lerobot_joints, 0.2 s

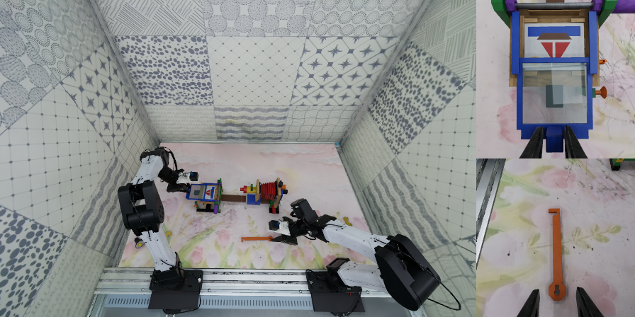R joints 30 74 27 -16 -38 -51, 163 -84 56, -1 71 -70, 100 2 0, 35. L joints 13 111 89 -74 27 106, 354 305 111, -1 -48 -88, -100 4 -2, 22. Camera -95 65 906, 62 1 -78, 1 -100 0
{"right_j1.pos": 30.1, "right_j2.pos": 74.1, "right_j3.pos": 26.5, "right_j4.pos": -15.6, "right_j5.pos": -37.8, "right_j6.pos": -51.2, "right_grip.pos": 40, "left_j1.pos": 12.5, "left_j2.pos": 110.7, "left_j3.pos": 89.4, "left_j4.pos": -73.7, "left_j5.pos": 26.6, "left_j6.pos": 105.9, "left_grip.pos": 25}

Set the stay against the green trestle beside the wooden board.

{"right_j1.pos": 30.1, "right_j2.pos": 74.1, "right_j3.pos": 26.5, "right_j4.pos": -15.6, "right_j5.pos": -37.8, "right_j6.pos": -51.2, "right_grip.pos": 39, "left_j1.pos": 13.9, "left_j2.pos": 111.2, "left_j3.pos": 89.4, "left_j4.pos": -74.2, "left_j5.pos": 26.4, "left_j6.pos": 108.0, "left_grip.pos": 25}
